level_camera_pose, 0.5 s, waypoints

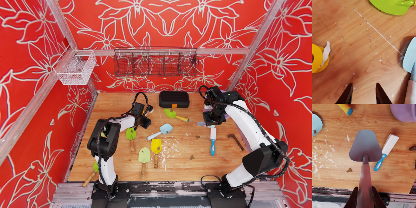R 292 668 415, -1 100 10, 100 0 8, 22. L -61 841 539, 37 83 42, 79 -5 -61, 35. Camera 894, 0 77 64, 100 0 0
R573667354499600510600500508022 L485710385537583542579495439035

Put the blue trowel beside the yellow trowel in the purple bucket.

R588649366500595532591487540000 L498707367564564543557499418034
